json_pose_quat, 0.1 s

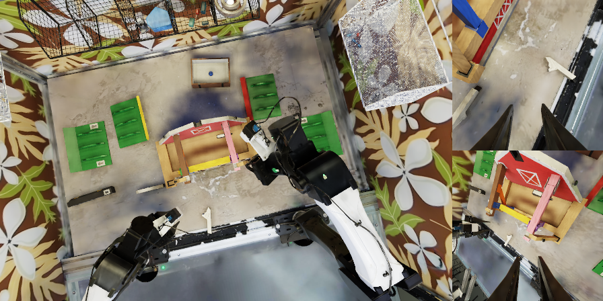R 246 -144 253, 12 48 -87, 43 -81 -39, 26. L 119 146 86, 19 -49 -85, -89 -46 6, 43. Camera 248 -70 867, 8 -2 -100, -21 -98 0
{"right": {"position": [0.246, -0.144, 0.253], "rotation": [0.231, -0.945, -0.200, -0.115], "gripper": 0.026}, "left": {"position": [0.119, 0.146, 0.086], "rotation": [0.168, 0.826, -0.493, 0.215], "gripper": 0.043}}

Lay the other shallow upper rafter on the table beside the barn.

{"right": {"gripper": 0.025}, "left": {"position": [0.108, 0.132, 0.080], "rotation": [0.114, 0.896, -0.373, 0.212], "gripper": 0.044}}
